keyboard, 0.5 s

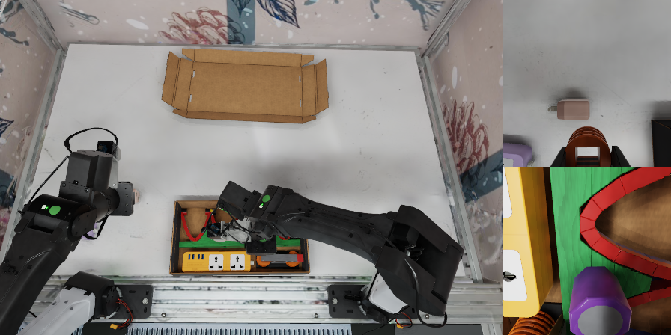R 29 812 151, -11 99 -4, -2 4 100, 29. L -271 720 238, -1 88 48, 100 1 -1, 33. Camera 847, 2 92 38, 100 -2 0

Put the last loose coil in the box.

R> x29 L> f1 x33
